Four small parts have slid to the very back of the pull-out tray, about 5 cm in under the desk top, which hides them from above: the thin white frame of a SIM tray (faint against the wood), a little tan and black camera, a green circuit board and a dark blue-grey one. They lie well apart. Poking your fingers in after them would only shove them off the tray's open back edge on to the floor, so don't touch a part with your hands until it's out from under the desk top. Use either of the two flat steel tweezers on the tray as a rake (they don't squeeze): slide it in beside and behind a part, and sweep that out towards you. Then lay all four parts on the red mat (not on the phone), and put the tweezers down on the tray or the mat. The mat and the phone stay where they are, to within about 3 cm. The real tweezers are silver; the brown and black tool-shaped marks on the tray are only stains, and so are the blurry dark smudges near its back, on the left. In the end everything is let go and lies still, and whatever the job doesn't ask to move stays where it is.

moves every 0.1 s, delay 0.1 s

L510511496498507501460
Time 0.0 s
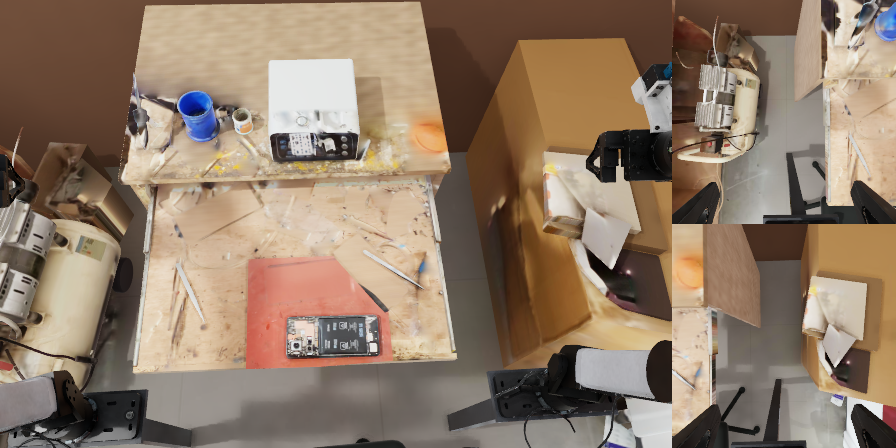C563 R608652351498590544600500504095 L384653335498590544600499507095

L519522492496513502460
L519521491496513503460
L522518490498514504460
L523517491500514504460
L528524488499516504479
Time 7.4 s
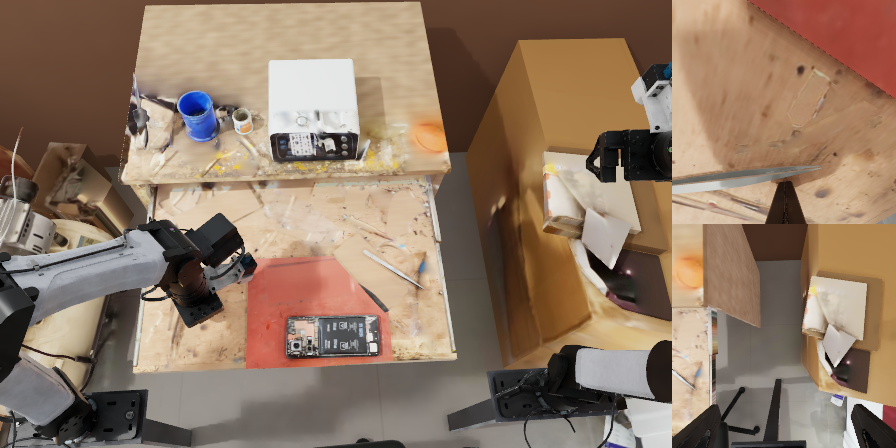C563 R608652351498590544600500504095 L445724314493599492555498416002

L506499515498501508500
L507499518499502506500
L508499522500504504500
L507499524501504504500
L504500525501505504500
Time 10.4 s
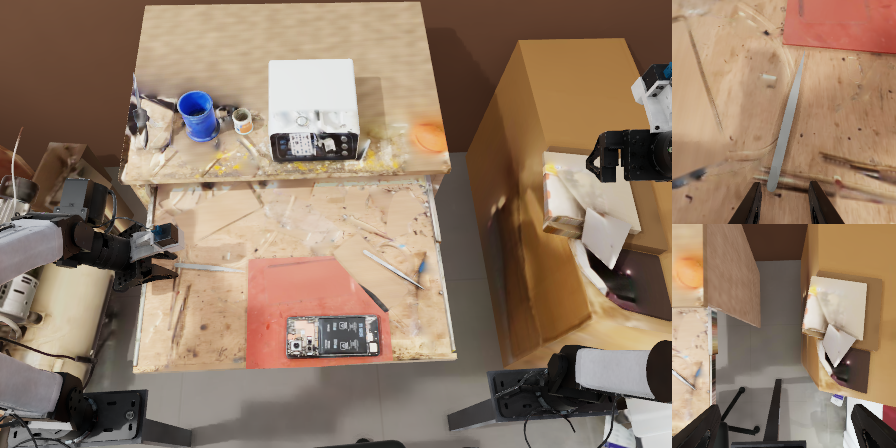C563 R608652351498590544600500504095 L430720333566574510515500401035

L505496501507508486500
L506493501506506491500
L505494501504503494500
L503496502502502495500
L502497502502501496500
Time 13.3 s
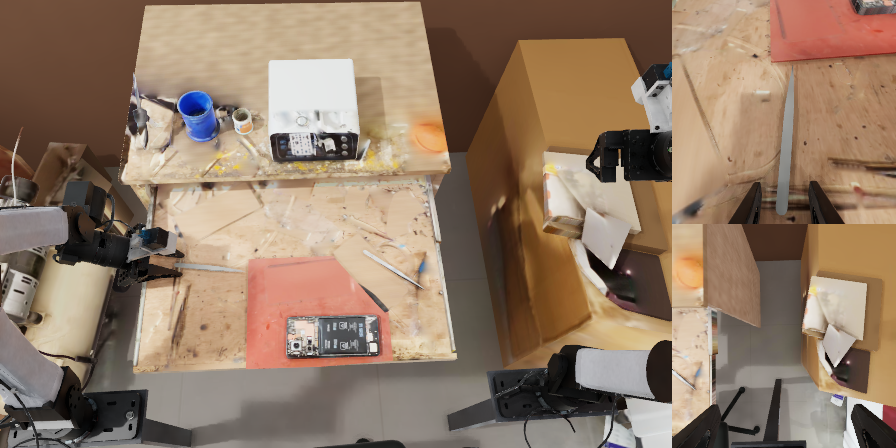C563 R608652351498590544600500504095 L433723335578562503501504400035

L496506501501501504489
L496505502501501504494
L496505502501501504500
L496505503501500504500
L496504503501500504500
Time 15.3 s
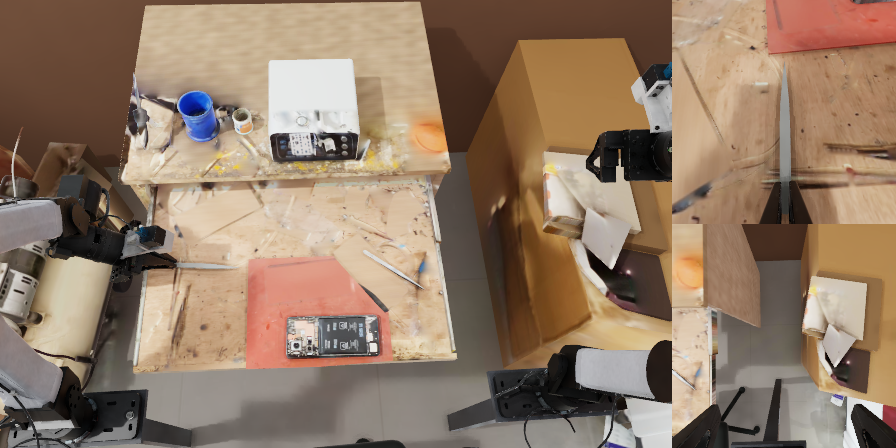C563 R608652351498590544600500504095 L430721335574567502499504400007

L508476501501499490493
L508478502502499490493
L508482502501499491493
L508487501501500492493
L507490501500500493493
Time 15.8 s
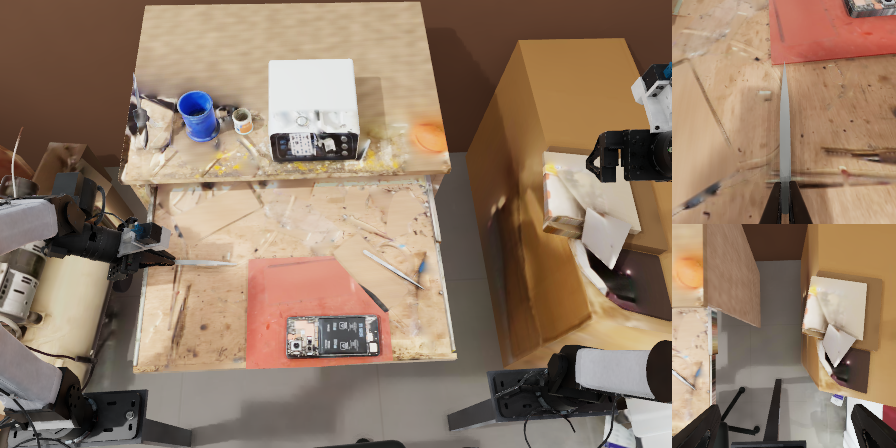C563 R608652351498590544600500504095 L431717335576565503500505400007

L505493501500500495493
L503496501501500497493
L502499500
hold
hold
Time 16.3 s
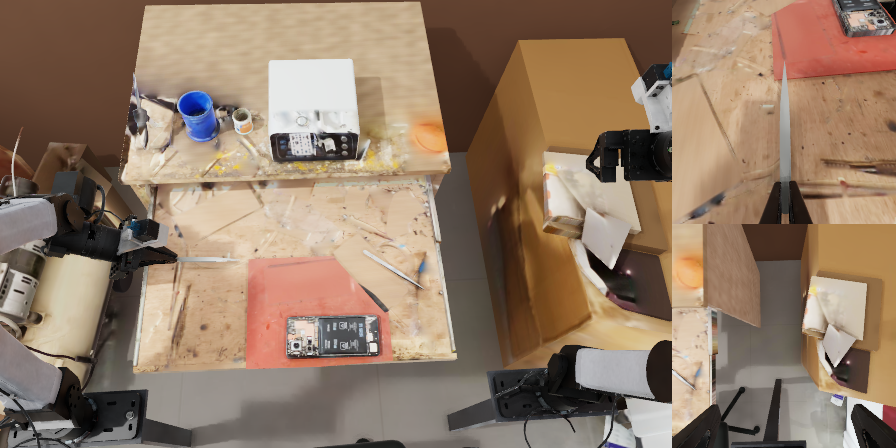C563 R608652351498590544600500504095 L432715335579561503500505400007

hold
hold
L500502499
L500502499
L500502498
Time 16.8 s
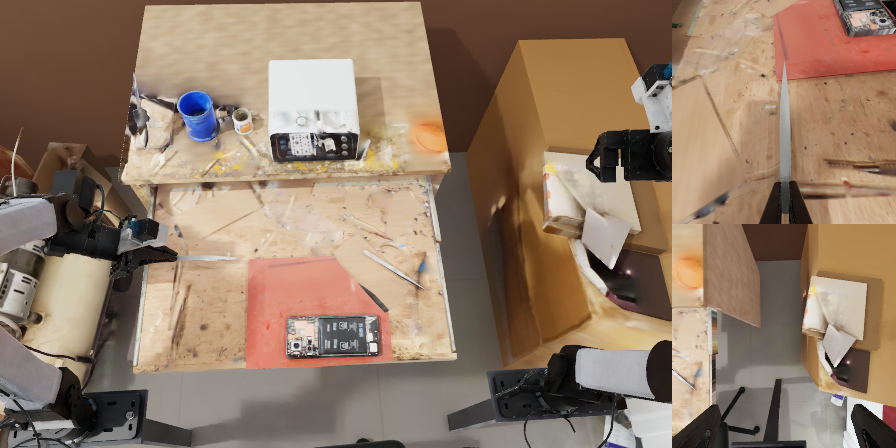C563 R608652351498590544600500504095 L432715335579561504500507400007

L500502498
L499502498
L499502499
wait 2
L510498502501493502493
L520495505503485503493
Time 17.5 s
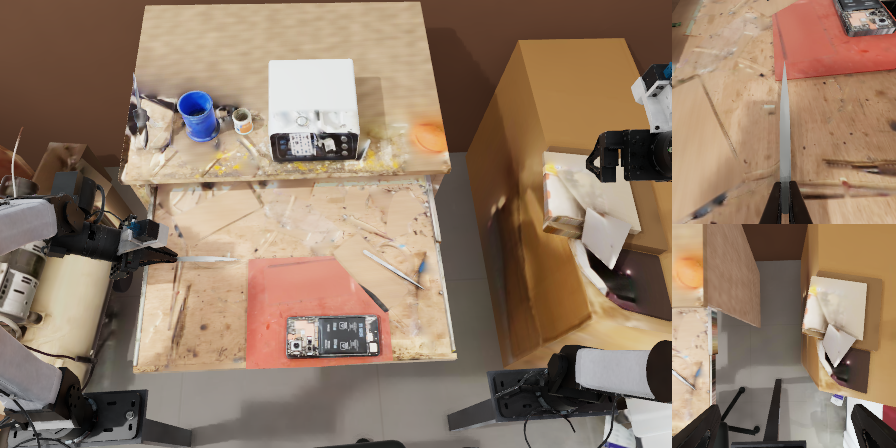C563 R608652351498590544600500504095 L432715335579561505501506400007

L532493511505480504493
L538492522507476504493
L532494530506476504493
L532495534506474503493
L533494537507472503493
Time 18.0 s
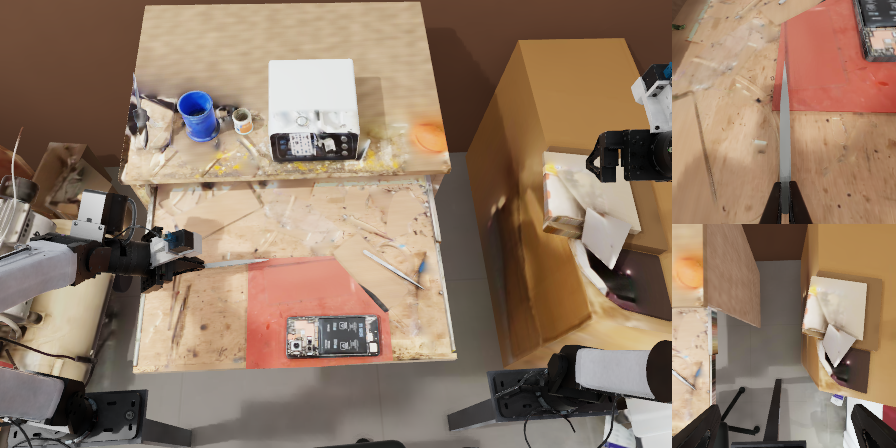C563 R608652351498590544600500504095 L447714333573565519518509402007

L532493534508474502493
L533491534509473502493
L533491535510472502493
L530493533509473502493
L533494534509473502493
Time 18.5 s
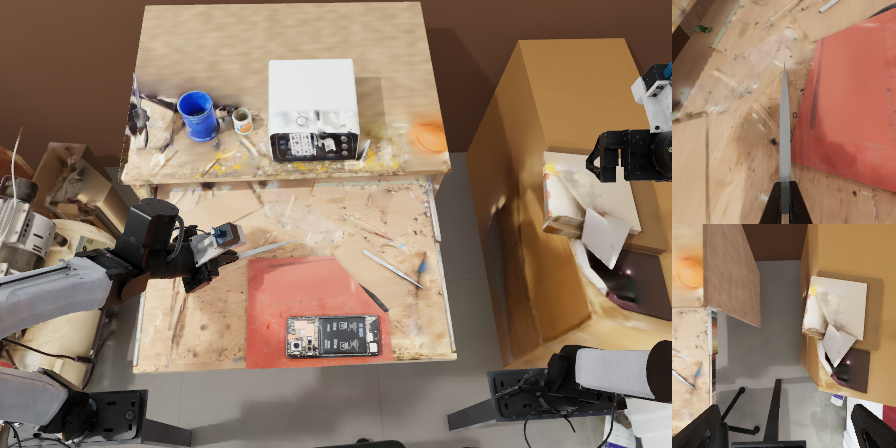C563 R608652351498590544600500504095 L462716336563569536536515408007

L535490539511471501493
L534486539512473500493
L536486536512473500493
L535488536512471500493
L533489533511473500493
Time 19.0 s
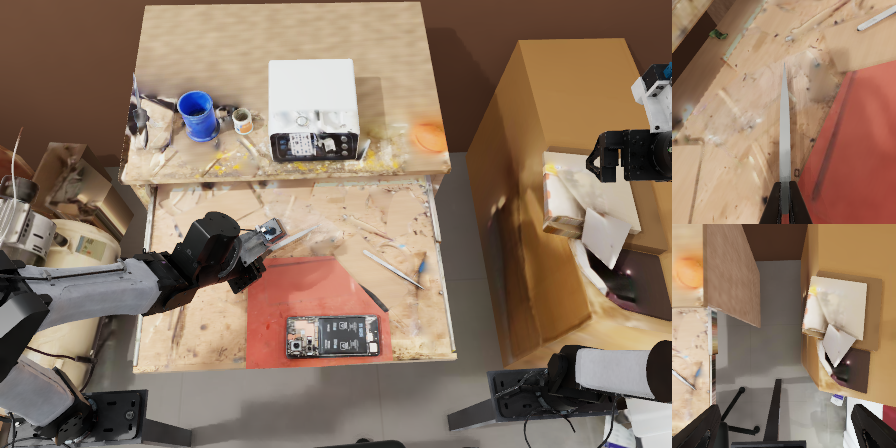C563 R608652351498590544600500504095 L477716342548569554555524420007

L533492529511473500493
L531495528510472501493
L528497526509474502493
L526499523509475502493
L519499521508476502493
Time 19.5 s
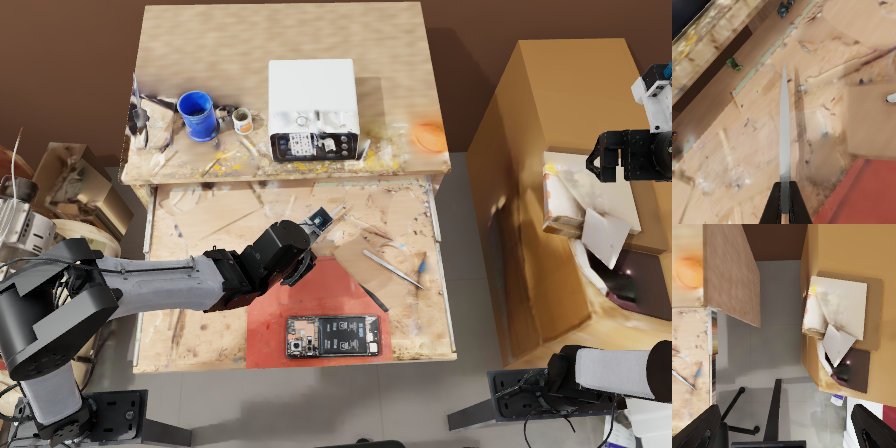C563 R608652351498590544600500504095 L493715348533565568571531436007

L516501519508478502493
L512502516507481502493
L507501514507484502493
L505502512506488502493
L504502511505491501493
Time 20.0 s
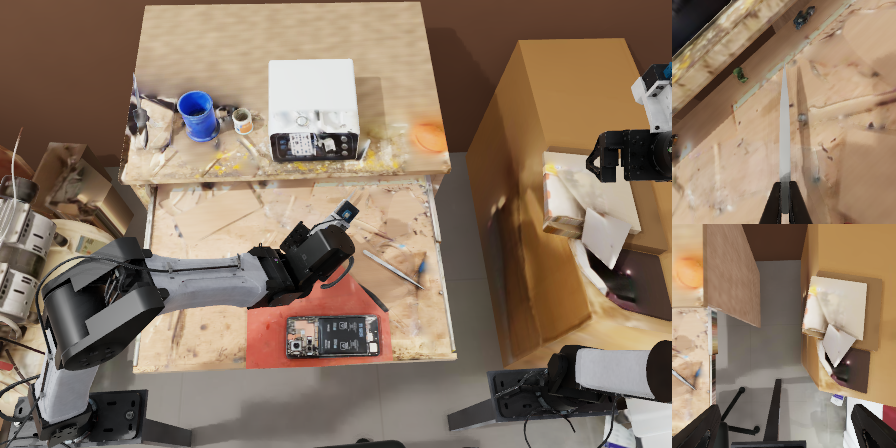C563 R608652351498590544600500504095 L500716352520563575579535449007

L506503510505493501493
L507503510505494500493
L509503510505495500493
L510502509505495500493
L508500509505495499493
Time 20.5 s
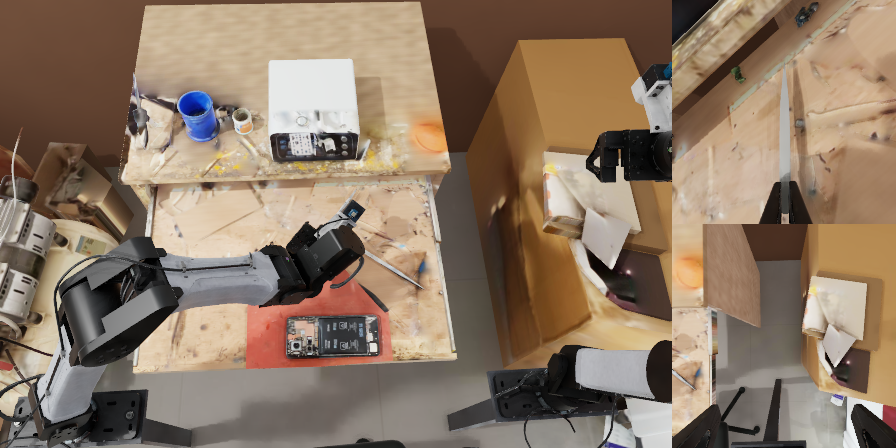C563 R608652351498590544600500504095 L502718353517564575579536451007

L506499508505495499493
L503499507505495500493
L502499508505495500493
L502499508505496500493
L502499507505496499493
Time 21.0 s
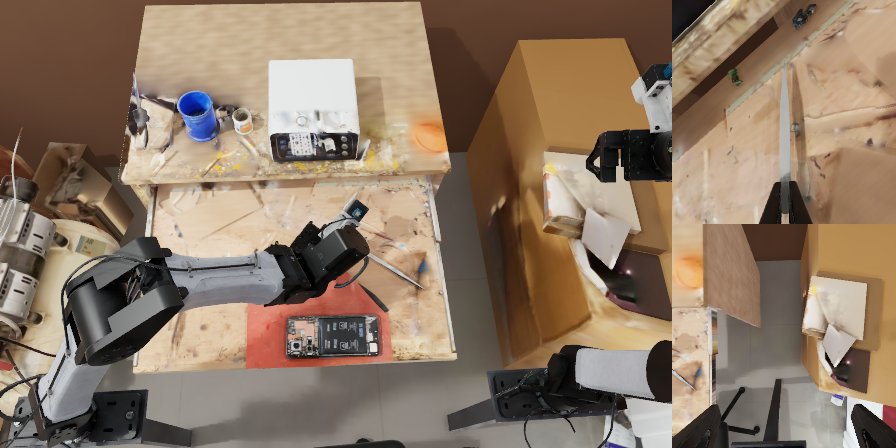C563 R608652351498590544600500504095 L503719353516563576580536452007

L502499506505496499493
L502497505504497499493
L503495504503498498493
L502495503
L501498501
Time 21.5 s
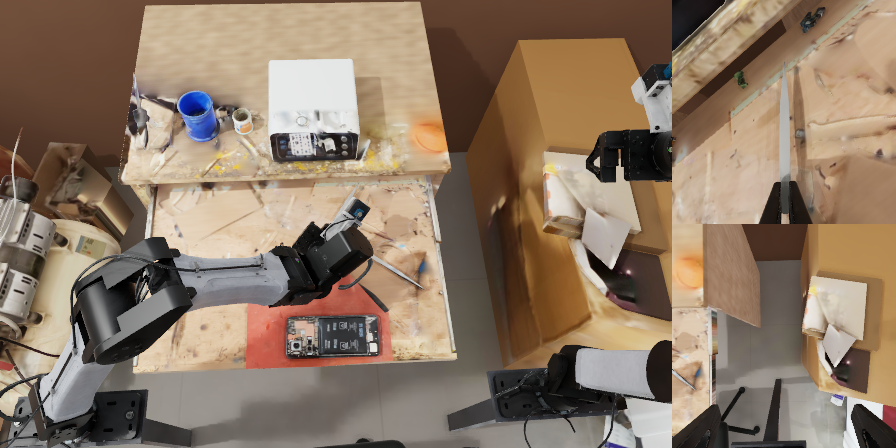C563 R608652351498590544600500504095 L503718355514560579582538456007

hold
hold
hold
hold
L508504512
L516506524
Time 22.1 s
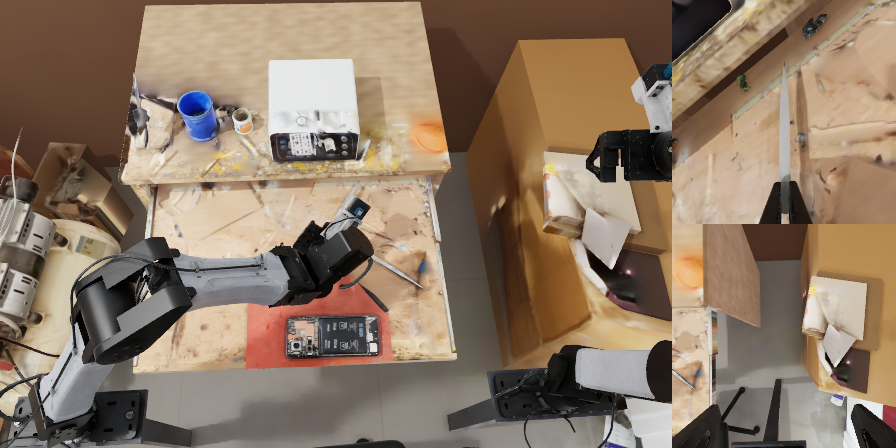C563 R608652351498590544600500504095 L504718355514559579582538457007

L522508532
L519512536497502503493
L515515537496502505493
L513516533495502505493
L510517527495502506493
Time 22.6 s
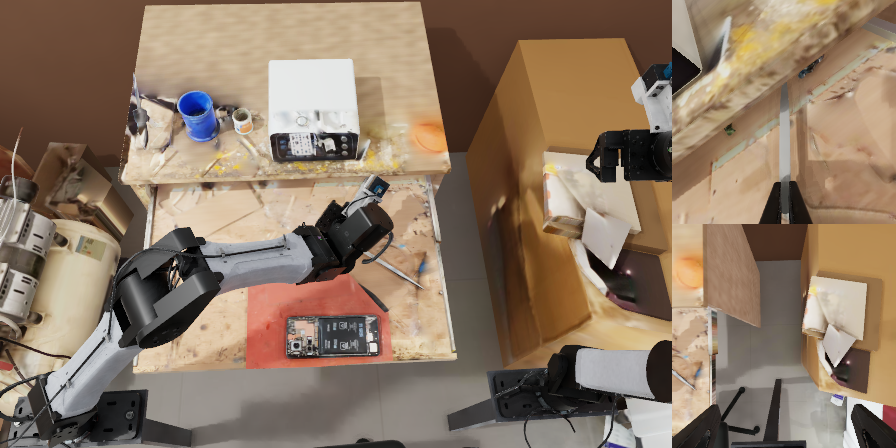C563 R608652351498590544600500504095 L515719370515557581584535459007

L508519522494502506493
L505518517493502506493
L502516514493502506493
L497513507493505507493
L495510502494508506493
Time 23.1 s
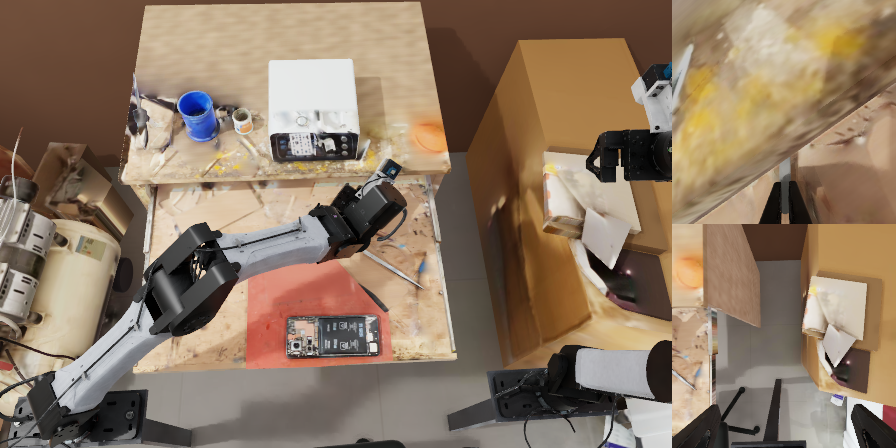C563 R608652351498590544600500504095 L519722377514560579583536458007

L496509498495515506493
L498507495496522505493
L499505491495528505493
L501505487495531505493
L505505484496533505493
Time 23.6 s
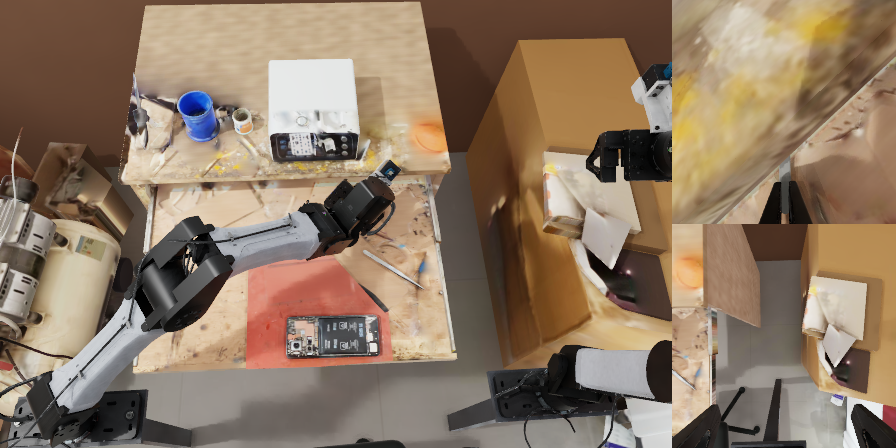C563 R608652351498590544600500504095 L518722378526561575574538444007

L508505479496535504493
L511505476496537504493
L511505475496537504493
L511504472496538504493
L510505470496537503493
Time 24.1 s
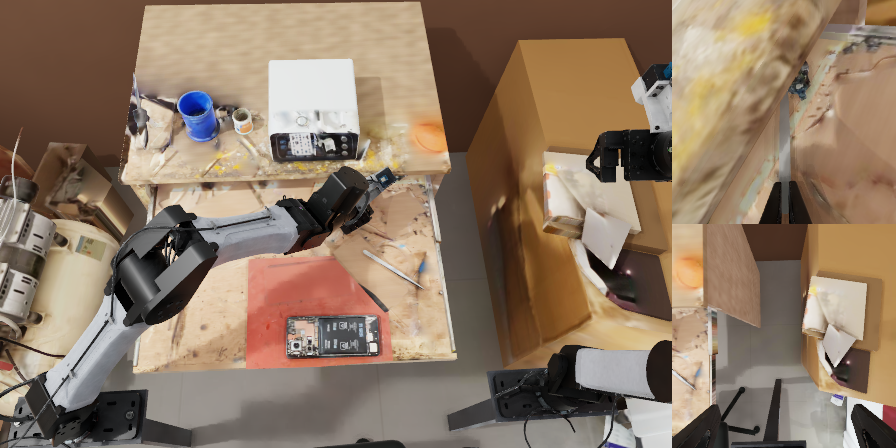C563 R608652351498590544600500504095 L520723376547562563550540423007

L507504468496537503493
L503505468496537503493
L501505460496529503493
L501505451496520502493
L500505446495513502493
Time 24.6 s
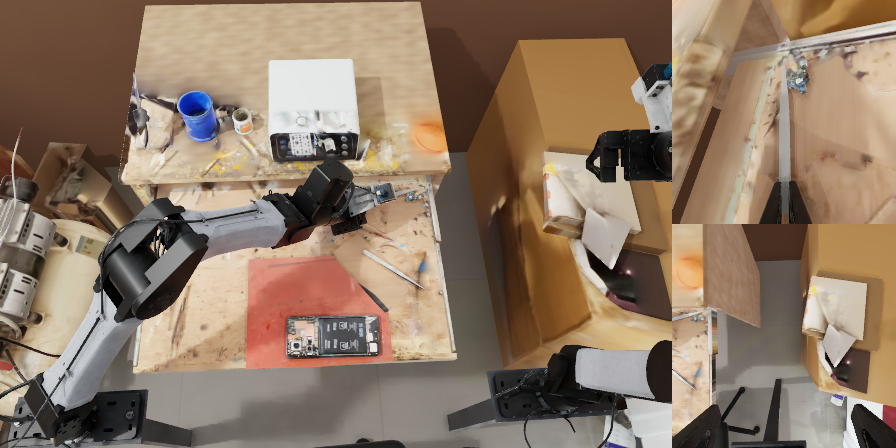C563 R608652351498590544600500504095 L521723369563562546525540412007

L503505442495510502493
L503499456496510498493
L500494472498510493493
L494486487498504491493
L491478493498498490493
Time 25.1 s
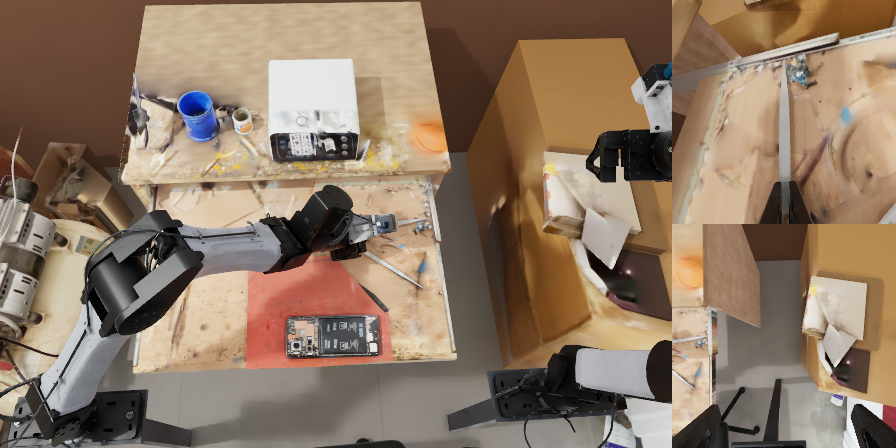C563 R608652351498590544600500504095 L523723356569560541518540410007

L479477495498490493493
L469475497498483495493
L460475499500479496493
L456475502501478496493
L464477502501482496493
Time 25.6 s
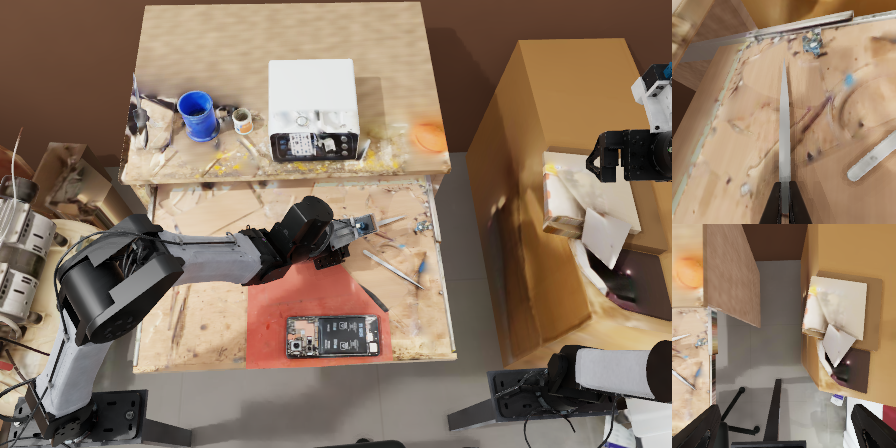C563 R608652351498590544600500504095 L510721354560561551536537414007

L465479502501482496493
L462482502501481496493
L464484501501483497493
L462485501501482497493
L460485502502481497493
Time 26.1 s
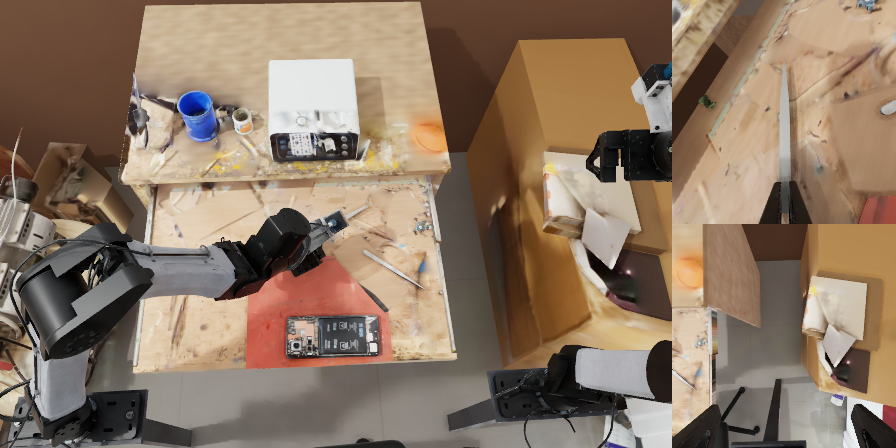C563 R608652351498590544600500504095 L496719353547562563553537424007

L462487501501483497493
L464488501501483497493
L469489501501485497493
L470491500501486498493
L473493500501488499493
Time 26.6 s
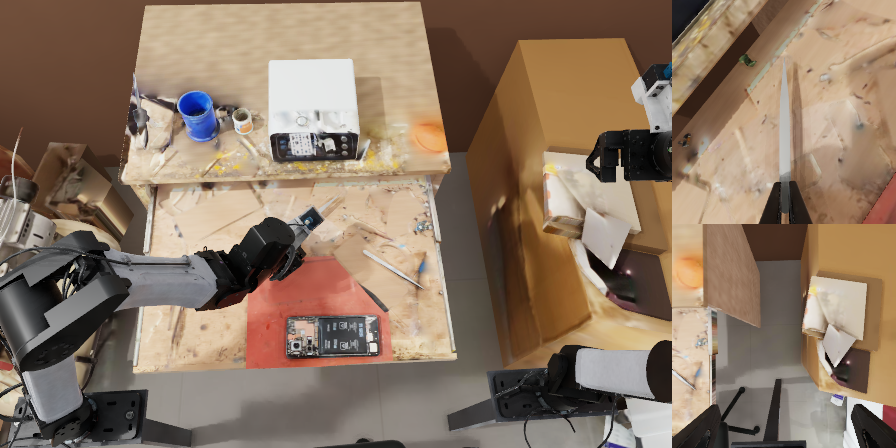C563 R608652351498590544600500504095 L484719352534562571567537436007

L478493500500490499493
L480494500500490499493
L482495499500491499493
L482496499500490500493
L483497498499491500493
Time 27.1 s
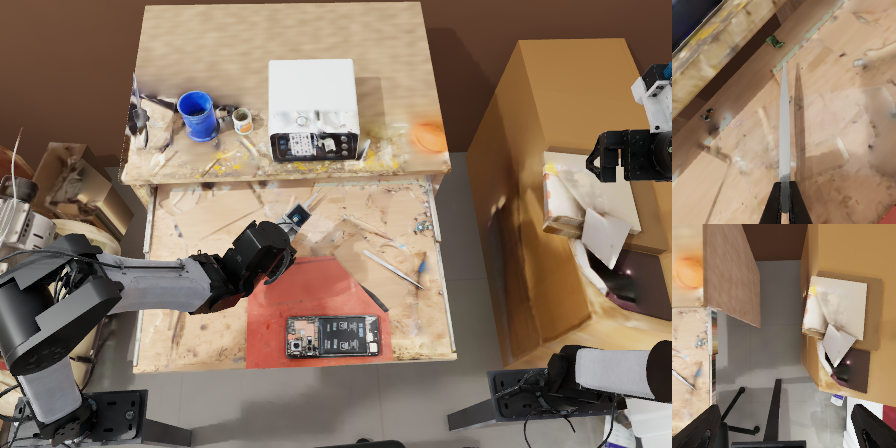C563 R608652351498590544600500504095 L478719353525561575574538445007

L483497498499491500493
L484497498499491500493
L487495498500493500493
L491495497500496500493
L494494497
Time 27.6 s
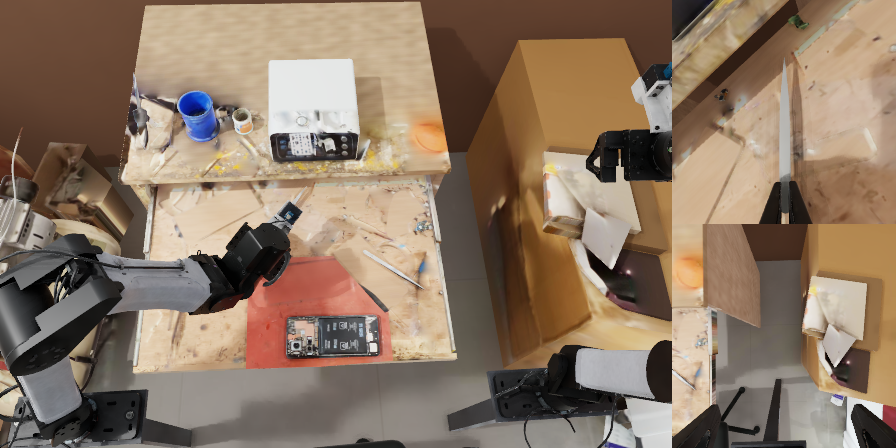C563 R608652351498590544600500504095 L474720353517562577579538452007

L496494497
L496494497
L496494497
L497495497
L497497498
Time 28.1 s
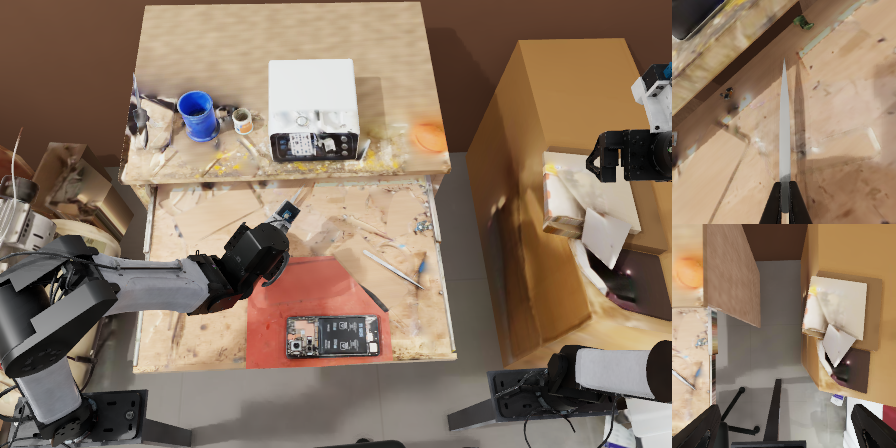C563 R608652351498590544600500504095 L474718353517561577580538453007

L498500498
L499501498
hold
hold
hold
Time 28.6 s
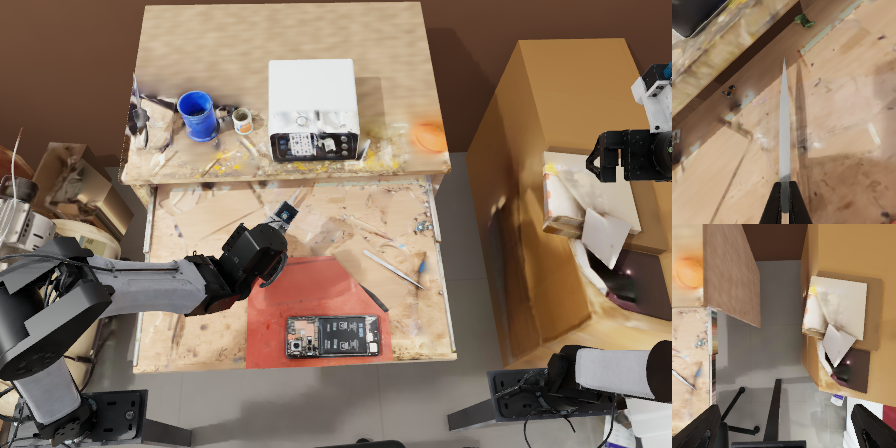C563 R608652351498590544600500504095 L473718352516562577579538452007

hold
L508502513499499500493
L515505526498498501493
L521507536497498501493
L523515540496498502493
L518522539495499503493
L516524534495500504493
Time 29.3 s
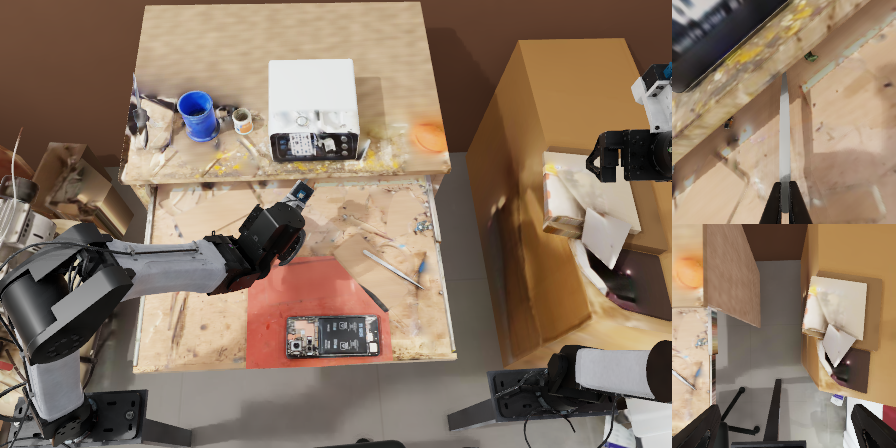C563 R608652351498590544600500504095 L481717364515561578581537455007

L515524529494501504493
L514522527494501504493
L511521522494501504493
L508520518494501504493
L502519509494504505493
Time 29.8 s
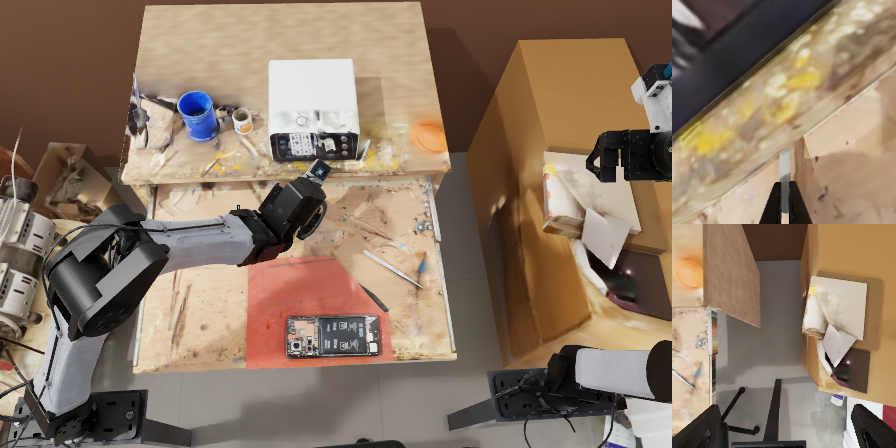C563 R608652351498590544600500504095 L487720374513564576582537455007

L500517505495507505493
L501516501495515504493
L505514500496521504493
L507512496497526503493
L511508492498529502493
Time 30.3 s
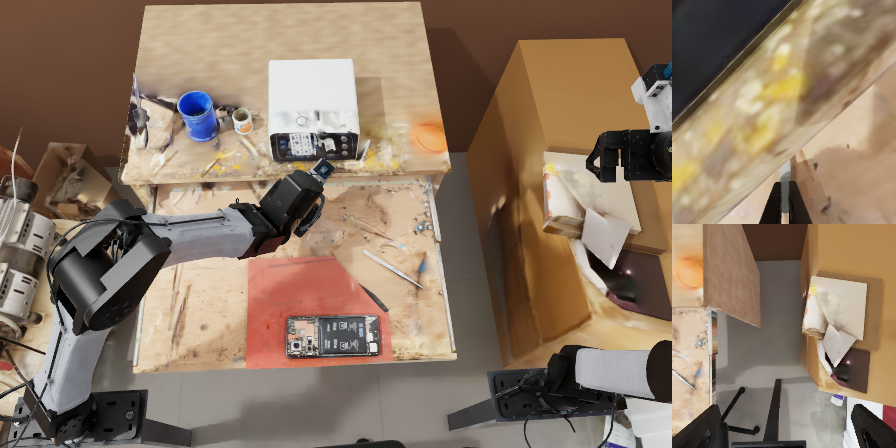C563 R608652351498590544600500504095 L487722375520566572574538445007

L514507486498532502493
L517507484498533502493
L517506484498534501493
L516505485498534501493
L515505483498534501493
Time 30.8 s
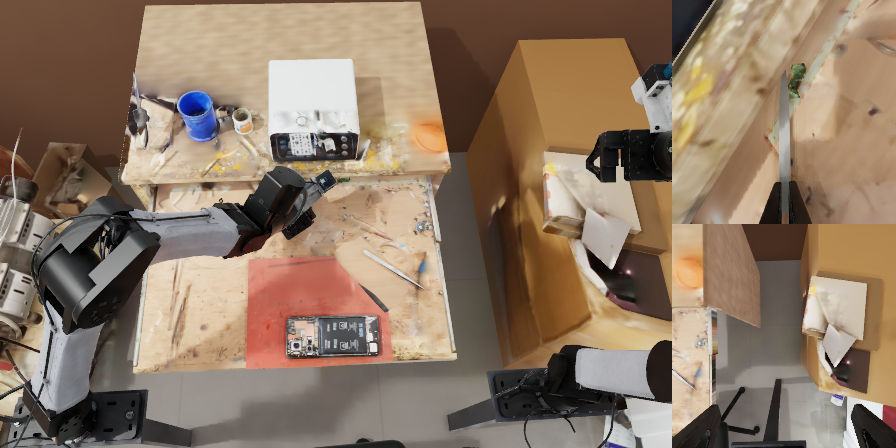C563 R608652351498590544600500504095 L491722372540567562552539424007

L515504481498534501493
L515504478498534500493
L514504477498534500493
L511504473498525500493
L510504469498518500493
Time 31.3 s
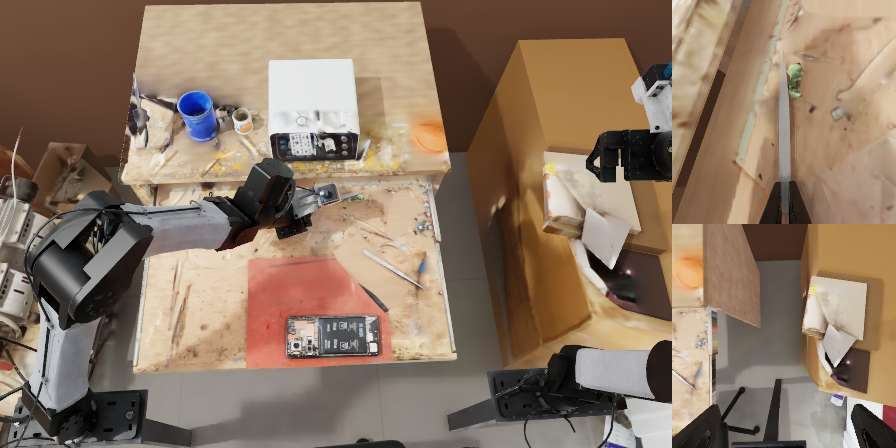C563 R608652351498590544600500504095 L495723367558568545524538411007

L508503466498511500493
L509503465498508500493
L510503465498507499493
L509504468499505499493
L505498480500505494493
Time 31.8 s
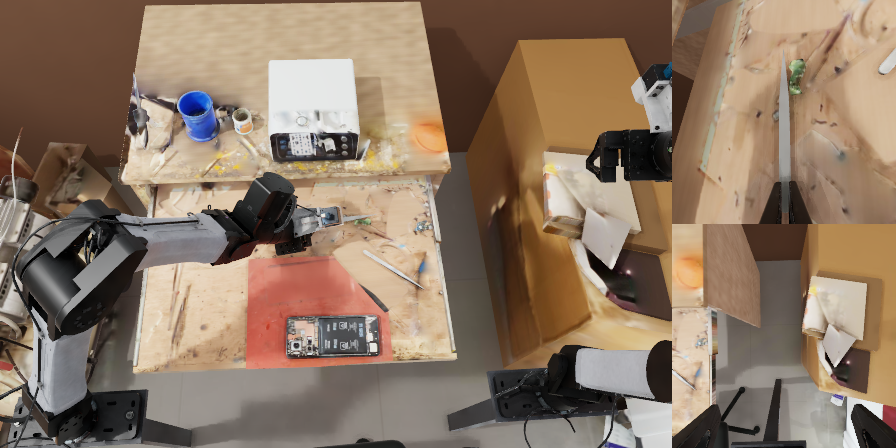C563 R608652351498590544600500504095 L497723356561569540516538409007

L504492490500505490493
L500484498501500488493
L499477501501496488493
L484476503501490490493
L473476506501486492493
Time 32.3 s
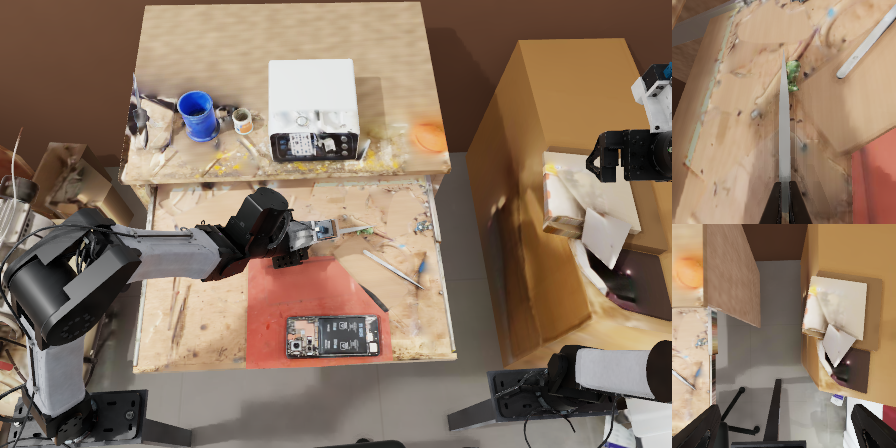C563 R608652351498590544600500504095 L496720351564565541521537409007

L471482507501486495493
L465489509501485497493
L462493508501485497493
L456496506501484498493
L470494508501488498493
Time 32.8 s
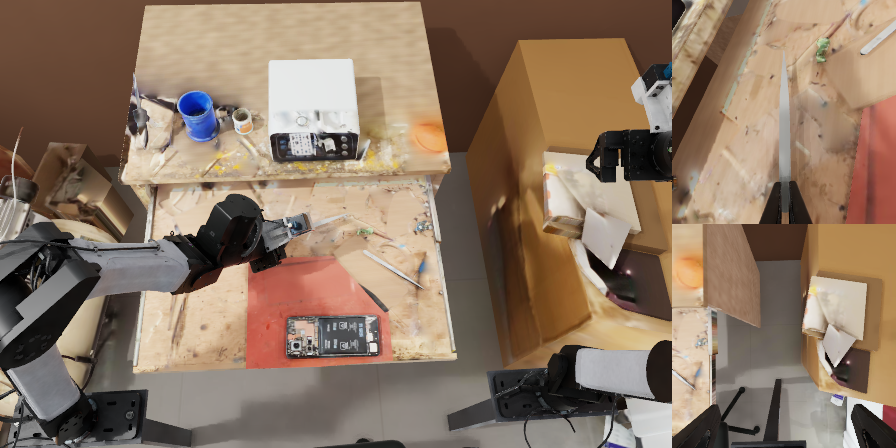C563 R608652351498590544600500504095 L480718350556565552538536415007

L471492509502488497493
L468493508502488497493
L457496505501485498493
L469496506501489498493
L470495507501489498493
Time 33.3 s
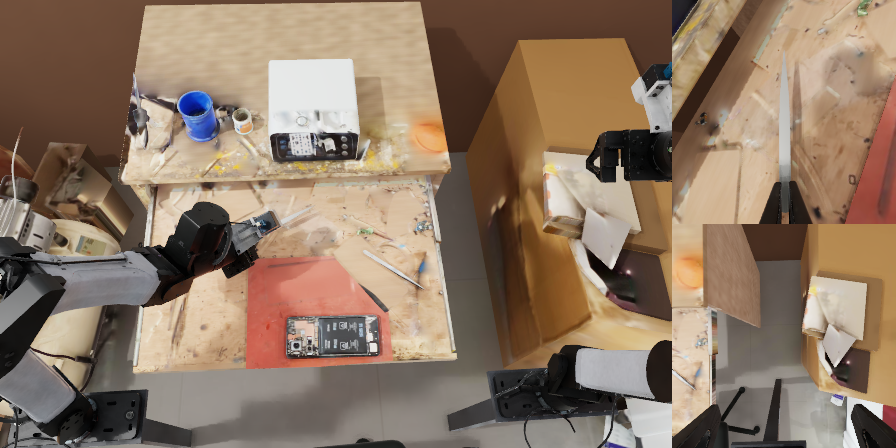C563 R608652351498590544600500504095 L466717350546565560551536422007

L467497506501488499493
L457499504500486499493
L469498504501489499493
L470499504501489499493
L471501503500490500493
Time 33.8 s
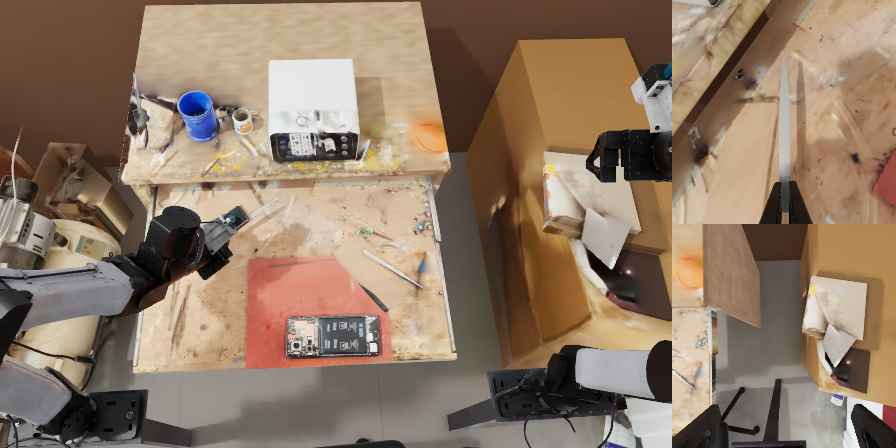C563 R608652351498590544600500504095 L454716350537565567561537430007

L466502503500489500493
L469501504500490499493
L478502502500492499493
L483503502499493500493
L486502502500493500493
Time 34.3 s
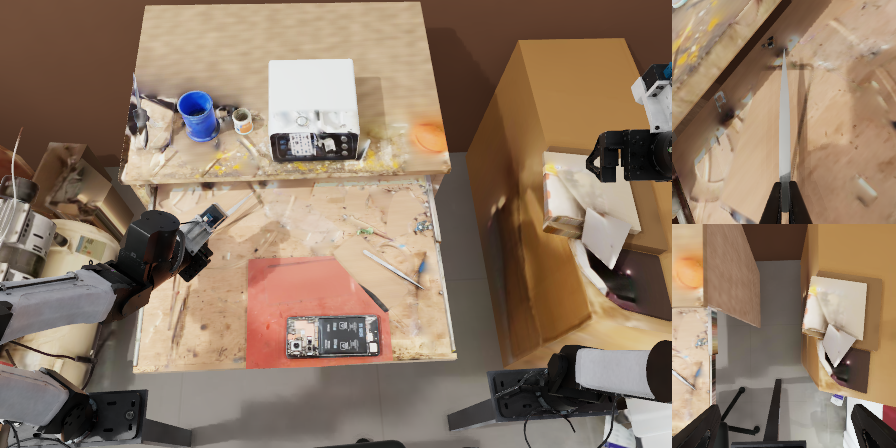C563 R608652351498590544600500504095 L443717350529565570569537438007

L486502503500492500493
L485503502499492500493
L486504502499493500493
L486503502499493499493
L487504502499493500493
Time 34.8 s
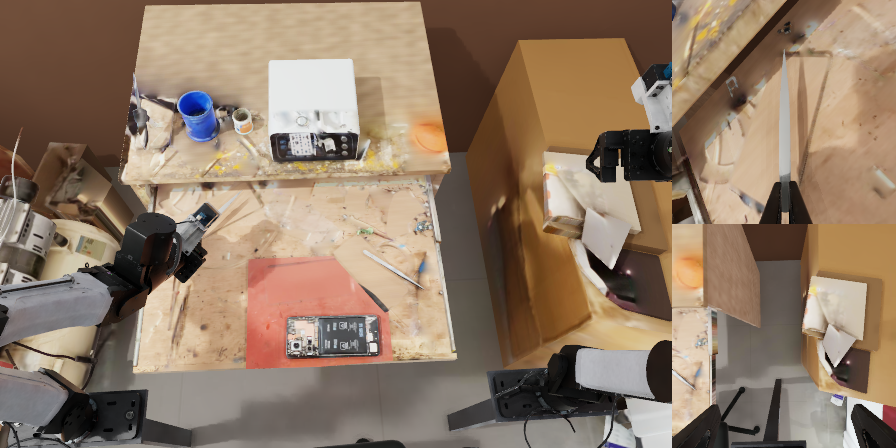C563 R608652351498590544600500504095 L439717350522565572573538443007

L489503502500494500493
L492502502500496500493
L494502502
L496501502
L497501503
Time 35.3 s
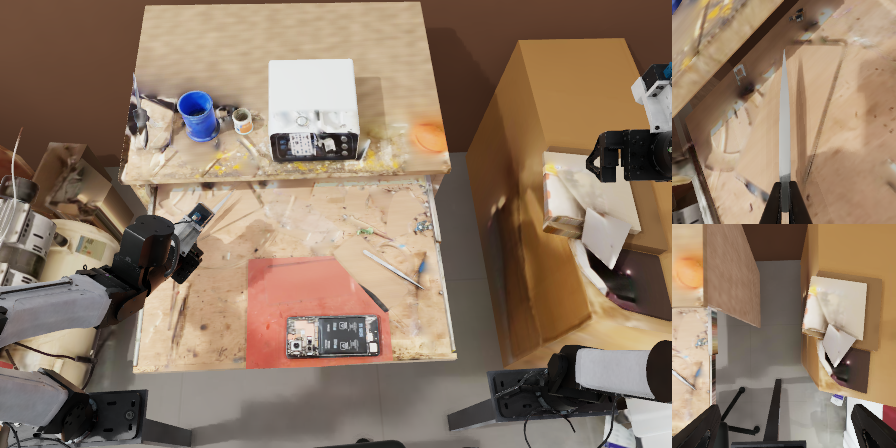C563 R608652351498590544600500504095 L437718349519566573575538446007

L497501502
L497500503
L498501502
hold
hold
hold
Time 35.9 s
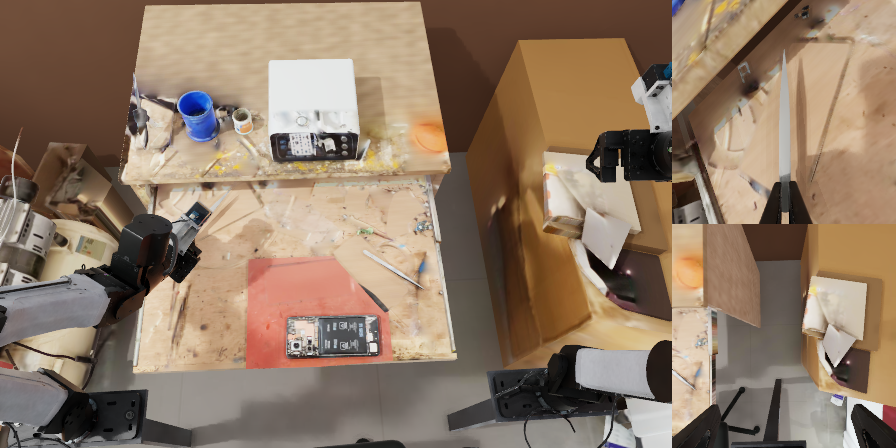C563 R608652351498590544600500504095 L436717350518565573576538447007

hold
hold
hold
L500502499
L500502499
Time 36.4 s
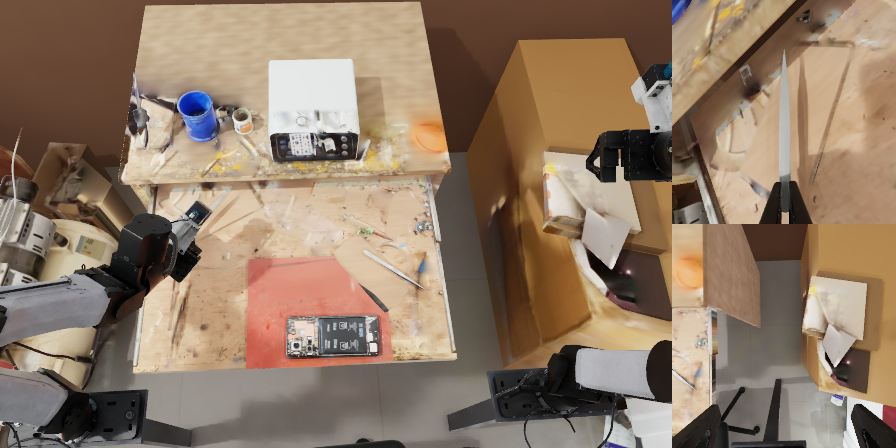C563 R608652351498590544600500504095 L436717350518565574576538448007

L510505510497497501493
L520509520495493503493
L528508529494491504493
L530502535496492503493
L525502535498493503493
L518506530497494503493
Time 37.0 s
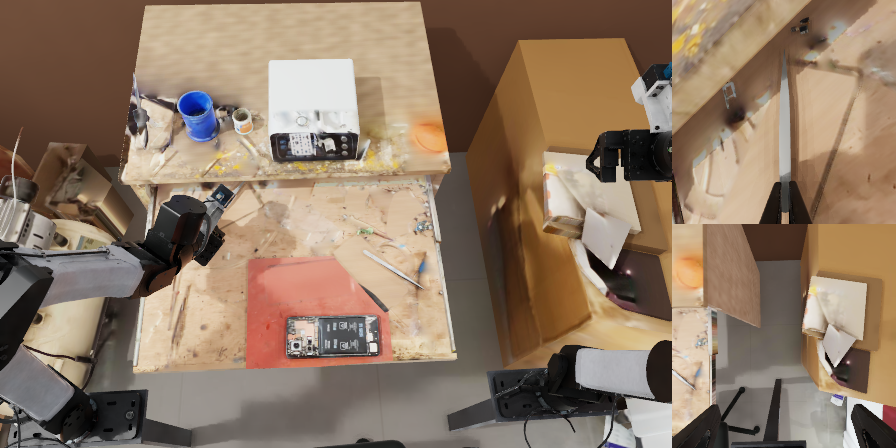C563 R608652351498590544600500504095 L446721362512569571579536451007

L515509525497496504493
L515508522497497503493
L512506517497498504493
L510507512496498504493
L505506503495502505493
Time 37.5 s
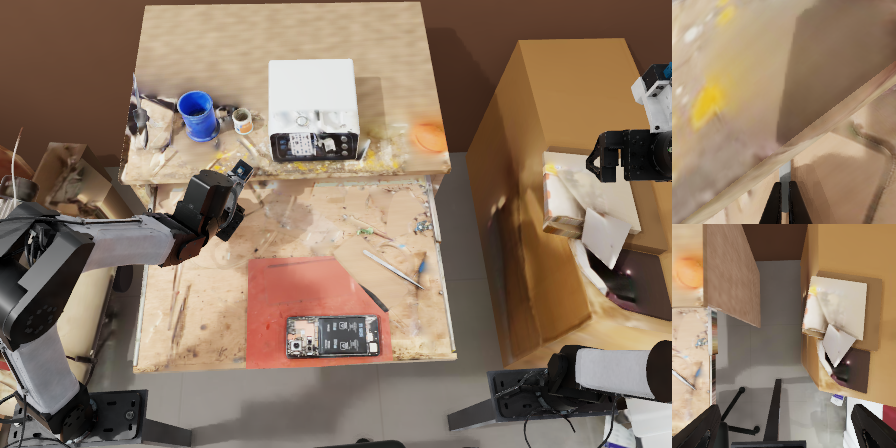C563 R608652351498590544600500504095 L451723372509570571581536454007

L502506498495505505493
L503505495495513505493
L507505494495520506493
L510504491495527505493
L513504486496530504493
